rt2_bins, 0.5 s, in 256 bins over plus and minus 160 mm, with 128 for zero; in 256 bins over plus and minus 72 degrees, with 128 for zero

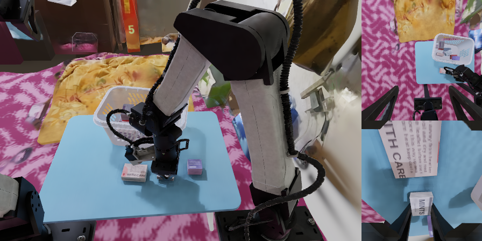R 208 -32 22, 2 -5 -100, 98 -21 3, 36. L 273 266 404, 43 -3 -90, -3 -100 1, 94. Camera -166 -11 576, 73 -10 -67, -9 -99 5

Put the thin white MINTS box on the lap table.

0 127 129 155 128 128 128 129 128 128 128 128 128 128 1
